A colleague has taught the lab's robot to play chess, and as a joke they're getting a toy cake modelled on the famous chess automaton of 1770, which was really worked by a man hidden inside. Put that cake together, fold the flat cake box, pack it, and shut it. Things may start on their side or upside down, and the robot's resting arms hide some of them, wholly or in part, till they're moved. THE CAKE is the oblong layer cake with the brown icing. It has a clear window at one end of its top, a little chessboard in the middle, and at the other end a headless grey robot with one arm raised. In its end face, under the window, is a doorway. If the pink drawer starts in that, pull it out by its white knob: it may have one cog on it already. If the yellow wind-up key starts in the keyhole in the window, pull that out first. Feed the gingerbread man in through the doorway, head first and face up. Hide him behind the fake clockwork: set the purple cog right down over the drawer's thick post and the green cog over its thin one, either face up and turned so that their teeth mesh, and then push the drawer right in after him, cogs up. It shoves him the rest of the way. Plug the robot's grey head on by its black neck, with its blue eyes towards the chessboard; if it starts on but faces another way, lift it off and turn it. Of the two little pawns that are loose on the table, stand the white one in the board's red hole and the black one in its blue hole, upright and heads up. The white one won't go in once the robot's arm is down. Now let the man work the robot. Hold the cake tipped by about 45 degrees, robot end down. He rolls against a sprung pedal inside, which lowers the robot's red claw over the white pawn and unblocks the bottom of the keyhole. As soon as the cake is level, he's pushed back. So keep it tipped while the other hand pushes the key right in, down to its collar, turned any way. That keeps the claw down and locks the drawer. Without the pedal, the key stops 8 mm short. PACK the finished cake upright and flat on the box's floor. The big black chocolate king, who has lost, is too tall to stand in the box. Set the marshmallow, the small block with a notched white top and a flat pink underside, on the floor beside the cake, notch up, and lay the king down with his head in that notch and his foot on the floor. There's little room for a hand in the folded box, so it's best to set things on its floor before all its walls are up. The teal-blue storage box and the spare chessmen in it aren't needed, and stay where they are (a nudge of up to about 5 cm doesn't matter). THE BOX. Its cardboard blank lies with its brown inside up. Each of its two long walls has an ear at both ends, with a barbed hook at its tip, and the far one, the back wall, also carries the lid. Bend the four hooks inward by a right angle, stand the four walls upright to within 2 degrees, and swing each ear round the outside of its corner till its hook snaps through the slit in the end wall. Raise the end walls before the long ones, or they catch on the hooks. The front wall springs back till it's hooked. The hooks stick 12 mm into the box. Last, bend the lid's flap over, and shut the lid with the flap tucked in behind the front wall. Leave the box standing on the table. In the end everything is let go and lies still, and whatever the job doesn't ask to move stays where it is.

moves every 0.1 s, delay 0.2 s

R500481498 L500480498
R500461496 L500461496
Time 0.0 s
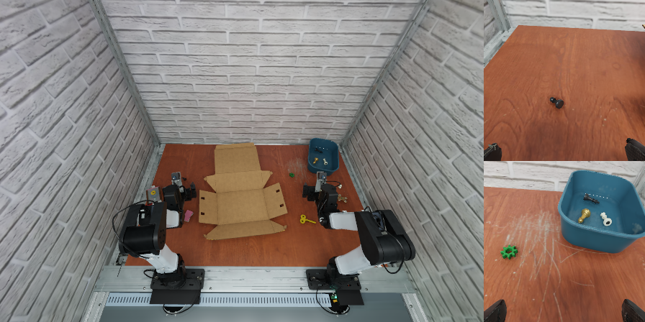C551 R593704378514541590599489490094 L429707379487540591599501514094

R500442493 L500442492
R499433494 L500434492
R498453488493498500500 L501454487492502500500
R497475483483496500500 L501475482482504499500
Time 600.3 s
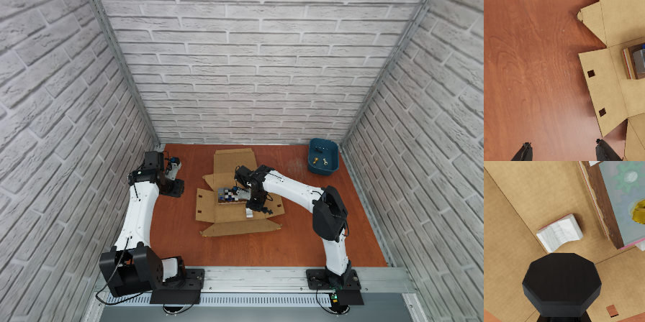C551 R517704346503600504536495593018 L435678354506591541598501482047

R476513498496478497500
R481515496496480497500
R485515496496482497500
R482516498496483498500
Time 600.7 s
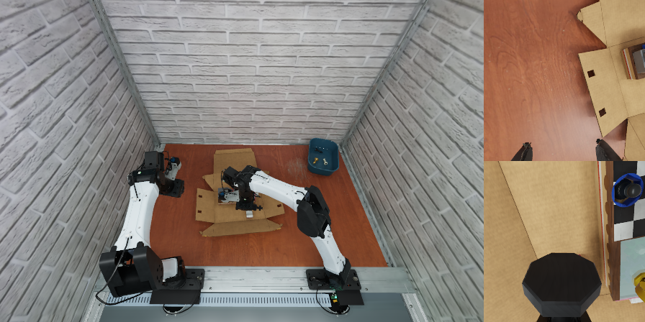C551 R507707348503600504512495599018 L435678354506591541598501482047

R485516496496487498500
R490517495496491498500
R495516494497494498500
R495516495497495498500
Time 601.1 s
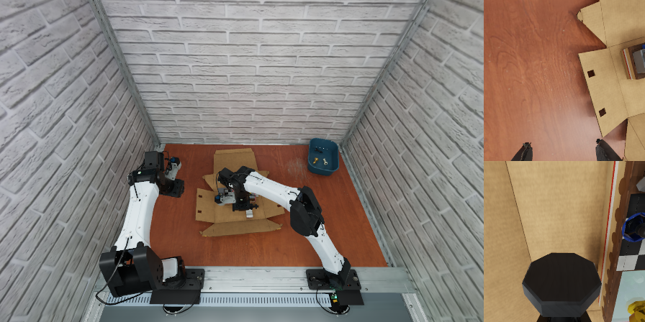C551 R503710349503600504498496600018 L435678354506591541598501482047

R495518495497496499500
R495521494497496499500
R495522494497497499500
R495521494497497498500
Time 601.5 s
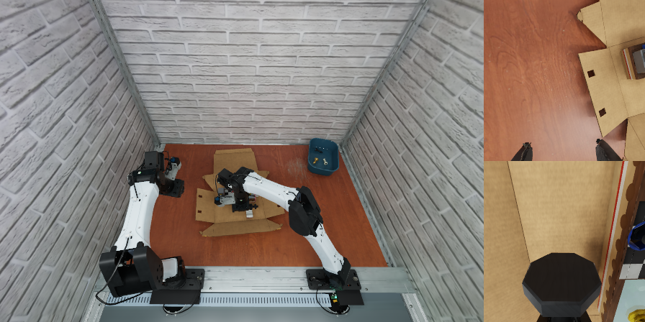C551 R502712349503600504495496600018 L435678354506591541598501482047

R495518495497497499500
R495516494497497498500
R496514494497498499500
R497513494497498498500
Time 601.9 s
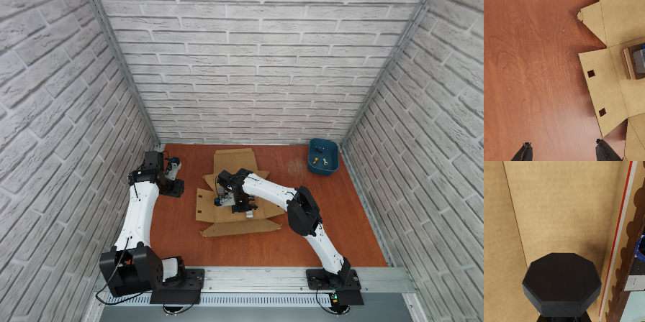C551 R502714349503600504495496600018 L435678354506591541598501482047

R497513494497498499500
R497513494497498498500
R497513493497498498500
R497512493497498498500
R497512493497498498500
R497512494497498498500
R498512494497498498500
R498512494497498498500
R497512494497498499500
R497512494497498498500
R498512494497498498500
R498512493497498498500
R498512493496498498500
R498512493496498498500
R498512493497498498500
R498512494497498498500
R498512494497498498500
R498512493497498498500
R498512493496498498500
R498512493496498498500
R498512493497498498500
R496516495497500500500
R495519496496502501500
R495521496496503502500
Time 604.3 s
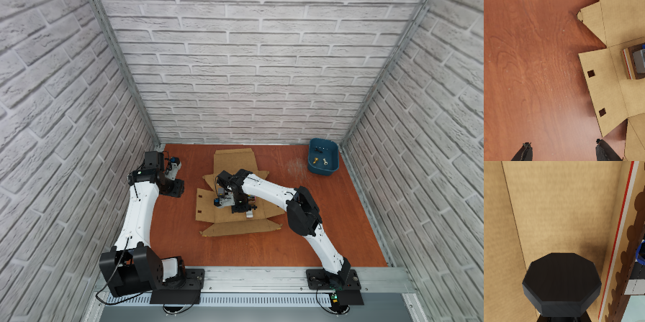C551 R502714349503600504494496600018 L435678354506591541598501482047

R495521496496503501500
R496522496496502501500
R496518496496502501500
R497519496496501500500
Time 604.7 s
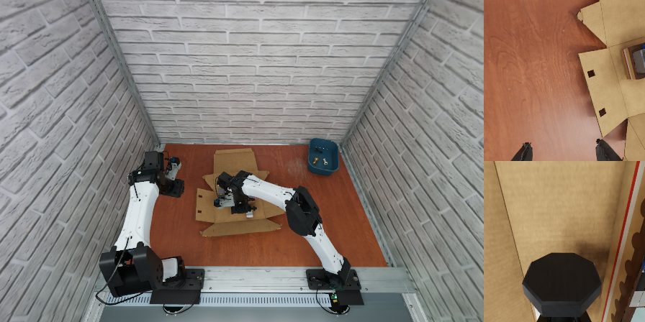C551 R501717349502600505495496600018 L435678354506591541598501482047

R497520496496501500500
R498519495496501500500
R499518494496501499500
R499516495496501499500
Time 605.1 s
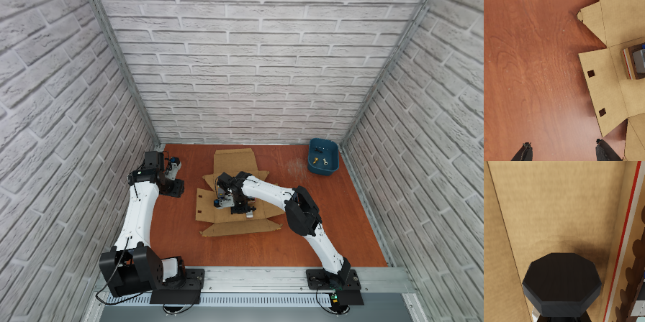C551 R501718349501600505495495600018 L435678354506591541598501482047

R498514495496501499500
R498514495496501499500
R498514495496501499500
R498513495496501499500
R498513495496501500500
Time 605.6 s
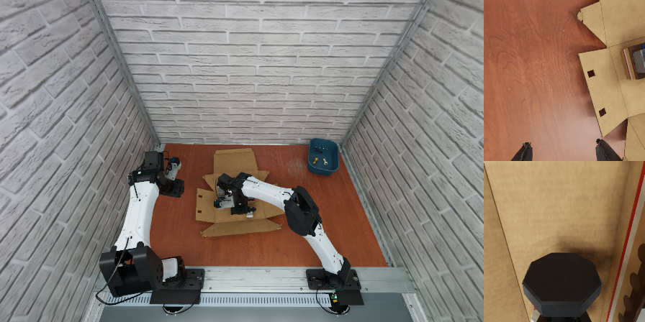C551 R501719349501600505495495600018 L435678354506591541598501482047

R498510496496501500500
R498507496497501500500
R498507496497501500500
R498507497
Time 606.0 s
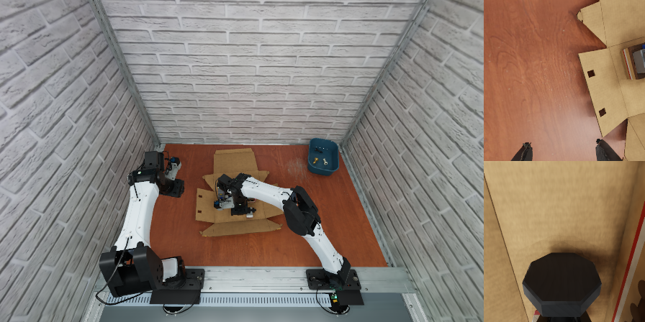C551 R501721349502600504496496600018 L435678354506591541598501482047

R498507497
R498507497
R498507497
R498507497
R498507497
R498506498
R499505498
R499505499
R499505499
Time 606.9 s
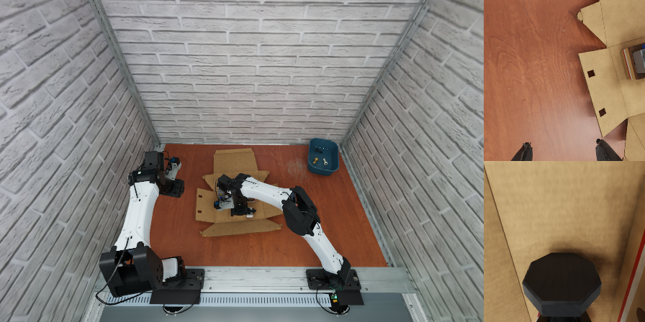C551 R501721348502600502496498600018 L435678354506591541598501482047

R499504499
R499504499
R499504499
R499504499
R499504500
R499504499499500500516
R499504499499500500516
R499503500500500500510
R499498501
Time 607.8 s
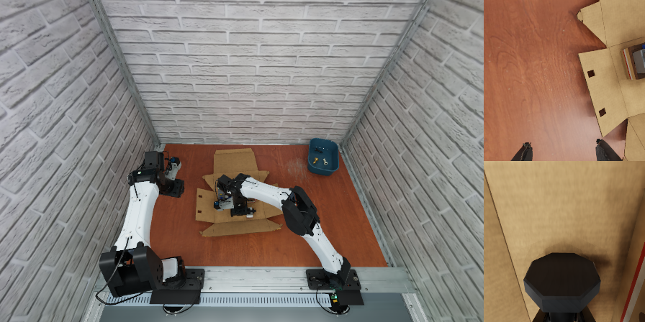C551 R500722348502600501497499600027 L435678354506591541598501482047

R499496501
R499496501
R500496501
R500496500
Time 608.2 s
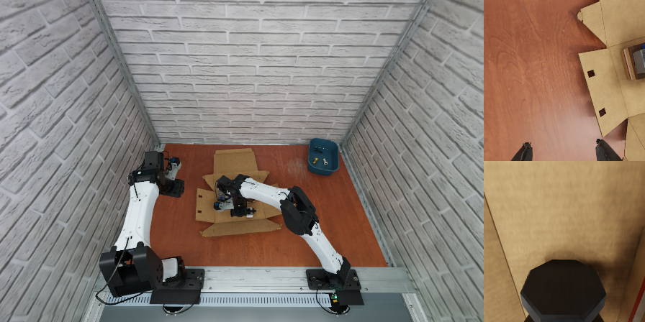C551 R500723348503600501497499600032 L435678354506591541598501482048

R500496500
R500496500
R500496500
R500496500
R500496500
R500496500
R500496500
R500496500
R500496500
R500496500
R500496500
R500496500
R500496500
R500496500
R500496500
R500496500
R500496500
R500496500
R500496500
R500496500
R500496500
R500497500
R500497500
R500488500 L502503497499499499500
R500479500 L504506493497498498500
R500471500 L507509489495496497500
R498465501 L509512486494496496500
R503460498 L510513483492495496500
R508457496 L511513480492494495500
R514456493499501500500 L512513479492494495500
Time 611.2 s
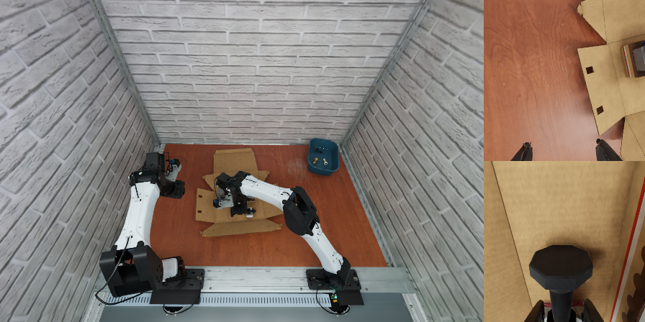C551 R500717349502600501497499600032 L435680352507592538599498486048

R516455493499502500500 L512513478492494495500
R520465495499510502500 L513513478491494495500
R523476498499518503500 L513513479491494495500
R525486498498524504500 L513513478491494494500
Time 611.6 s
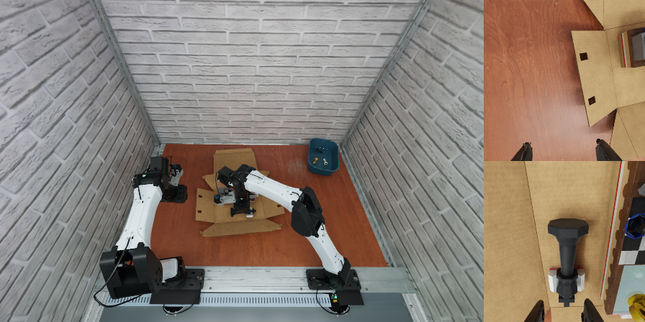C551 R503704347501600502498498600032 L438684347509595531599494491048

R525492501498528504500 L513513478491493494500
R522496502498529506500 L514512478491493494495
R519496502499530507500 L515512478491494494495
R518495501499530508500 L515512478491494494494
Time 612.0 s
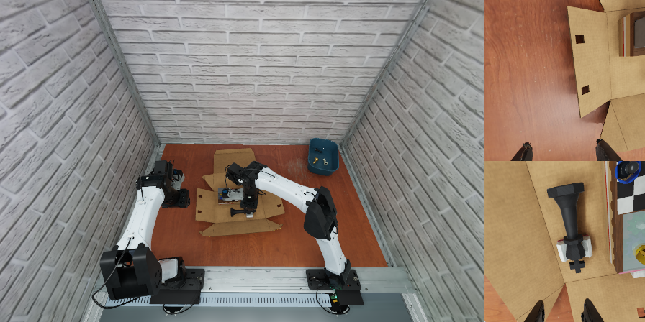C551 R512698344500600501518499598032 L441689343511596524599489498047

R517494501499530509500 L514513477491494494500
R517496500499529509500 L514512477491494494495
R517498499499529508500 L514512477491494494500
R517499498498529508495 L514512477491494494500
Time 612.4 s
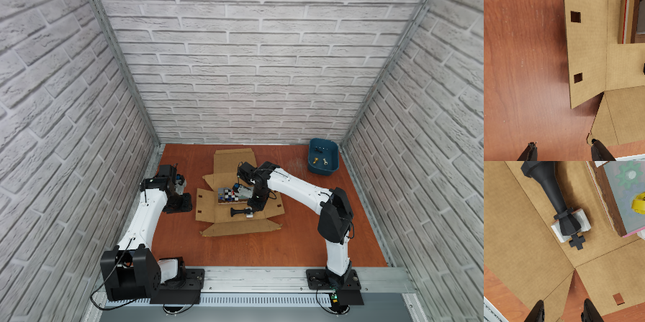C551 R521696342496600501548502588032 L445693337514598516599485505039

R516500498498530508495 L514512477491494494500
R517502498498530509495 L514512477491494494495
R517502497498530509500 L514512477491494494495
R517504496498529509500 L514512478491494494494
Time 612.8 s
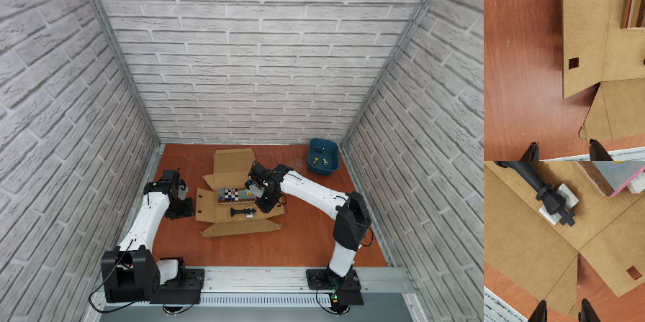C551 R527696340492600501568505573028 L447696333517598511598481511036

R516504496498529508500 L514511479491494494500
R516506496498529508500 L513510480491494494500
R515507495498529508500 L513510480492494494500
R516508494498529509500 L512509481492494494500
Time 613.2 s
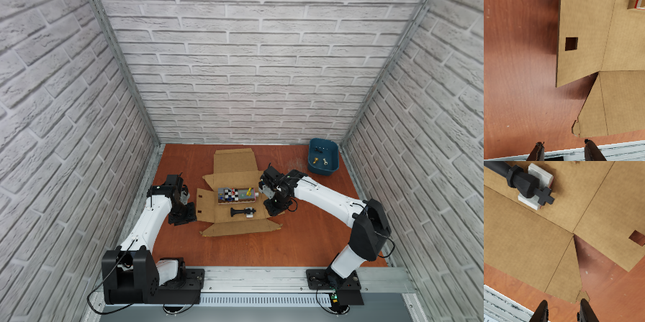C551 R535697336487599501585511551027 L450700328521598505596478517030

R515508494498529509500 L512508482493495495500
R513509495498528509500 L510506485494496495495
R510509497498525508500 L510506486495497496495
R507508499498521507500 L508505488495497497500
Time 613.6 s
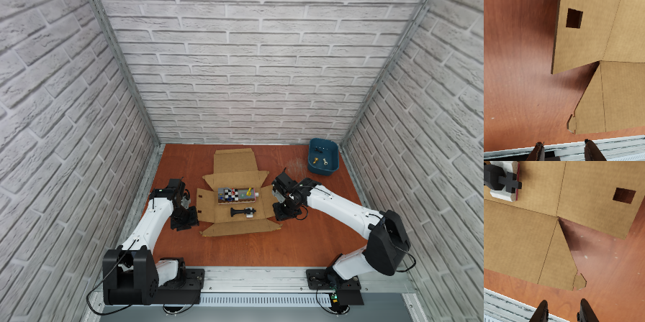C551 R543699331482598503595517525027 L453703324525597499594476524029

R502505503499515505500 L507503490496498497500
R501505503499512505500 L505501492497498498500
R501505503499511505500 L504501493498499498500
R504506501499511504500 L503501493
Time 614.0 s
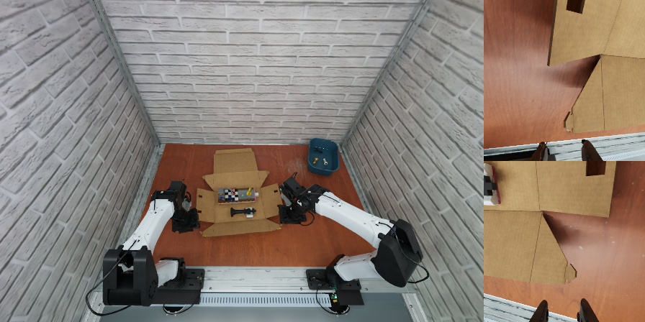C551 R546701329478598505597521507027 L454705322527596497593474527025

R504505501499510504500 L503501493
R503505501500510504500 L503500493
R503506501500510504500 L503500493
R502505502500508503500 L503500493
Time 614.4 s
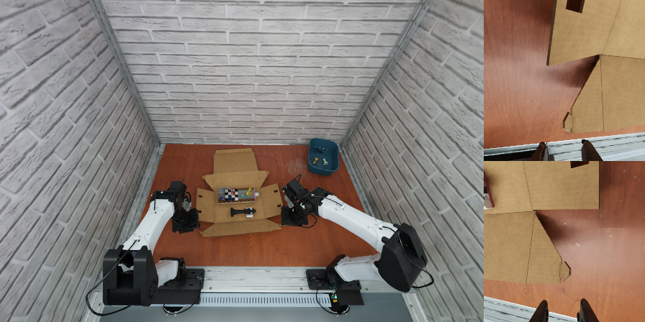C551 R548703327476597505597524497027 L455705322528596497593474527025

R500503505500505503500 L503501493
R498502507500503502500 L503501493
R498502506 L502500494
R498502506 L502500494
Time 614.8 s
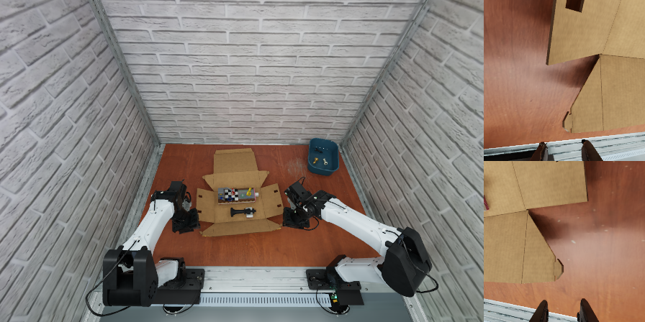C551 R549703326475597506596525491027 L455705322528596497592474528025

R498502506 L502500494
R498502506 L502500494
R498502506 L502500494
R498502506 L502500494
R498502505 L502500495
R498503503 L501501495
R499502502 L501501496
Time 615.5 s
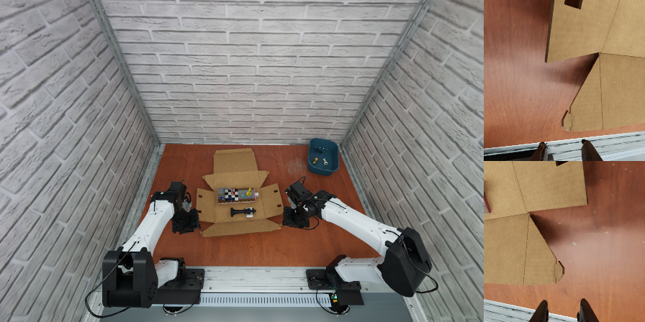C551 R549703327474596507596526490026 L455705322529596497592473528025

L500501497
L500500498
L500500498
hold
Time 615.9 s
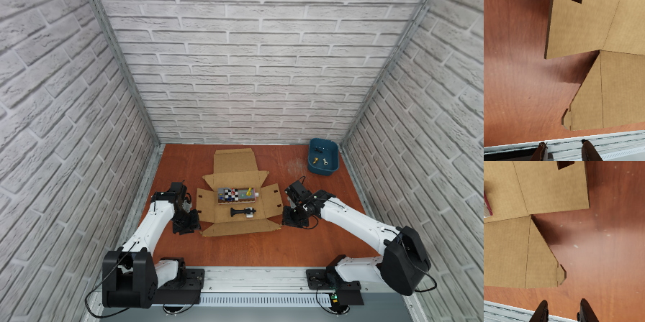C551 R548704327474596507596527490026 L455705321529596496592473528025

hold
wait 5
R498506500501501501500 L503505499
R497511500501501502500 L505510498500499499500
R496514499501502503500 L505511499
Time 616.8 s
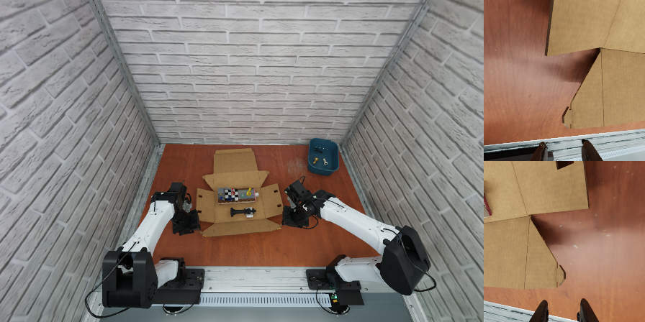C551 R548704328474596507596527489026 L455705320529596495592474528025

R496513499 L504510503
R495510500 L504508506504499499500
R495509501 L504508506504499499500
R496508500 L503505506503499499500
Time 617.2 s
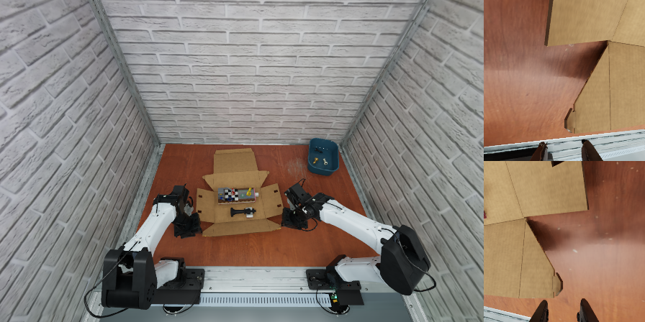C551 R548708328472596508595528488026 L457708318529595493592474529025

R497508499 L503505507503500499500
R496509499 L503506507
R496509498 L503507505
R497507498 L502505505
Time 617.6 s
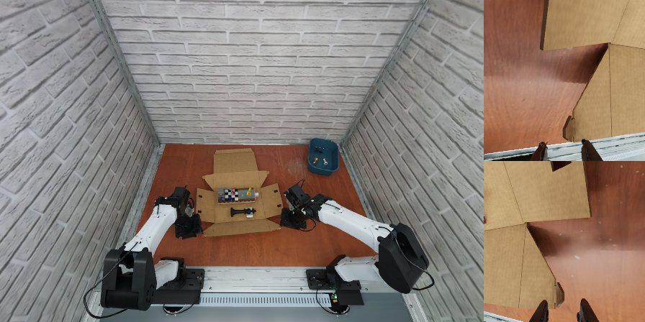C551 R547710328472595509595529487026 L457710318530595495592473529025

R498504497 L501503505
R498502497 L501502506
R499502496 L501502505
R499502496 L501502504
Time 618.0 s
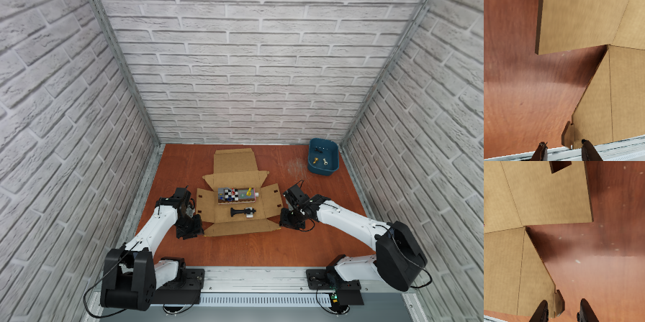C551 R547711329471595509595530487026 L458711318530595495592472529025

R499502496 L501502504
R499502496 L500502504
R499502496 L500502504
R499502496 L500502504
R499502496 L500502504
R499502497 L500502504
L500502503
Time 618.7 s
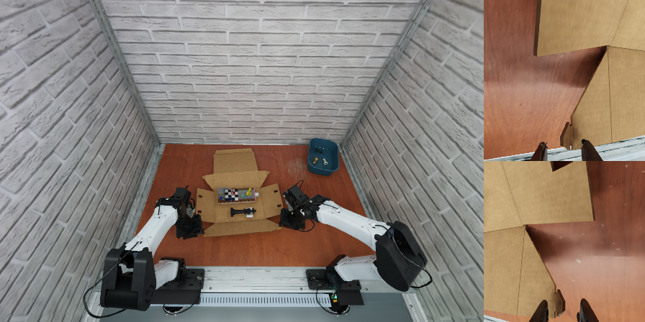C551 R547711329472595509595529487026 L458711319530595496592472529025

L500501502
hold
hold
R499499500500499500495 L502500501500500501495
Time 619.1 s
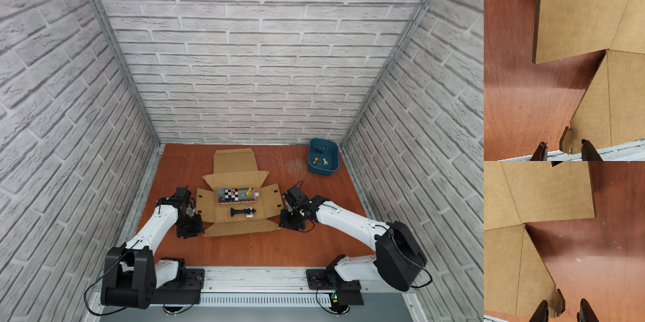C551 R546712328472595508595529487026 L458711319531595496592472528025

R497499500500499499495 L503500501500501502495
R496498501500499498495 L505499502500501502495
R494497501500498497495 L504498503500501503495
R495496503502495492495 L502498504500505509495
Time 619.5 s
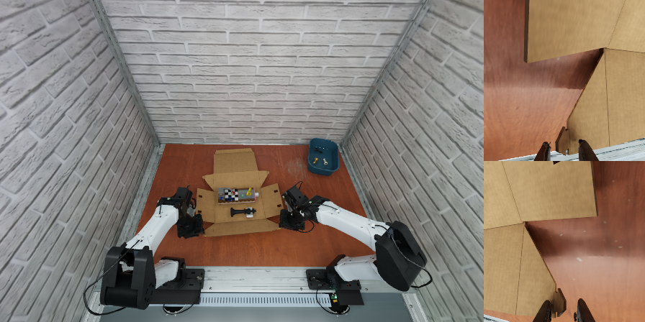C551 R546712328472596508595529488022 L459711319530595495592472527020

R496494505503491486495 L501497505500509515495
R499494505503488481495 L499496507500511520495
R502495505503486479495 L496495507500511522495
R504496504504485478495 L496495507501511522495
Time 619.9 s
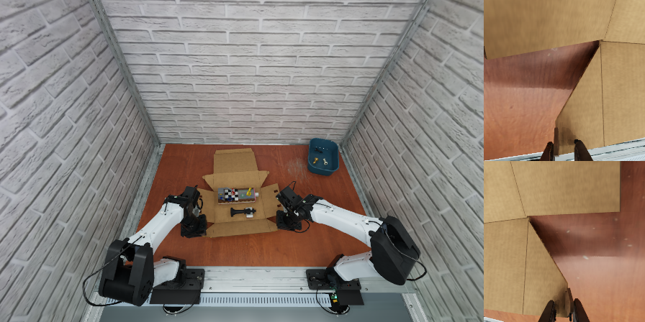C551 R543712327479598506597522494015 L461712318522597491596480520013

R503495504504484478495 L498495507502512522495
R501495504504484479495 L499496507502512521495
R500495505504484479495 L500495508502512521500
R499495505504483480500 L500495509502512520500
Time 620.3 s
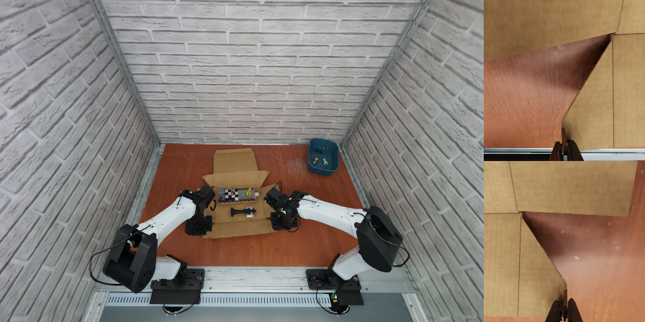C551 R544712327504600506599496510004 L461712318494599487600506503003

R498495505504483480500 L501495509502514520500
R497495505503482480500 L501495509502515520500
R497496504503481479500 L502496509502517520508
R497497504501485485508 L501496509502513514500
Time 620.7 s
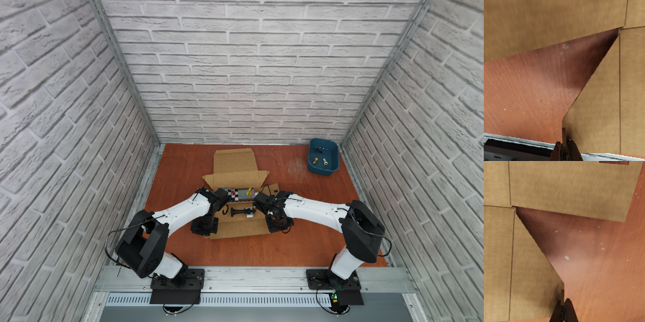C551 R544712327521597510595477521002 L461712318474596487597525493003

R498497504500488492500 L501498508502510507500
R499498504499492496500 L500497508502506503500
R498499504500493498500 L501497508502505502500
R498499504500493498500 L501497508502505502500
